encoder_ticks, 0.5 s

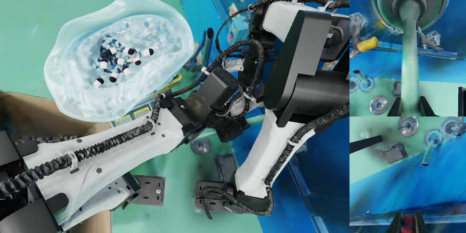R joints -6 126 93 -71 5 -84, 354 -202 534, -23 -5 -97, 96 -20 -22, 16. L joints -45 81 39 -2 29 6, 195 -162 623, 10 -79 -61, -91 -31 26, 21. Camera 52 -2 1071, 32 6 -95, 7 -100 -4
1979,3479,3111,1242,2101,1089,16,1532,2965,2489,2028,2378,2114,21

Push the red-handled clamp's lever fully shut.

1990,3490,3124,1278,2177,1345,0,1532,2965,2489,2028,2378,2114,0
